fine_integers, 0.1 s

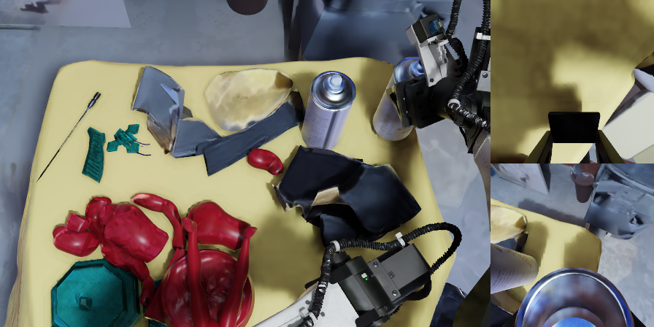R 560 -232 145, 59 30 -75, 43 -90 -2, 67. L 223 -122 54, 4 -5 -100, -90 -44 -1, 40. Camera 107 8 953, 36 1 -93, 3 -100 0
56023,-23234,14539,-27181,-6090,-10235,6704,22267,-12170,5398,26462,-16478,874,4045

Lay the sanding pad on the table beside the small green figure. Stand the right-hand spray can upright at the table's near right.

54728,-23287,21171,-27119,-6120,-10532,5222,25562,-9232,13760,26510,-13727,3902,2582
